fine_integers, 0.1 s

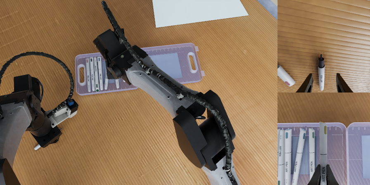R 489 32 51, 48 1 -88, 2 -100 0, 11. L 290 269 29, -3 0 -100, -80 -59 2, 41. Camera 76 22 798, 39 -4 -92, -10 -99 0
48885,3224,5052,-30368,-299,-7725,1121,28983,26940,2891,27972,-14132,-391,4145

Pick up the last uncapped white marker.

48486,3056,2631,-30613,-370,-7373,0,29451,27028,1765,27972,-14289,-239,4252
